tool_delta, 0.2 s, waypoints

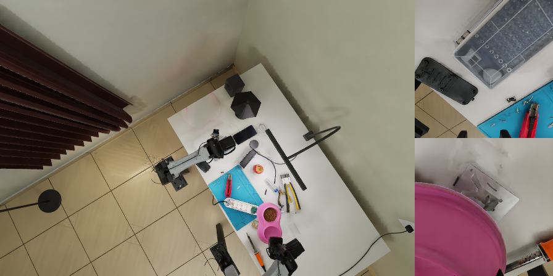R 343 1251 -408, -1 100 0, -6 0 -100, 18. L 28 1177 82, 1 100 -1, 99 -1 -11, 26. Camera 1360, -1 99 14, 100 1 0

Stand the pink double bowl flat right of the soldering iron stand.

R526533500501501513493 L502499500502500500501
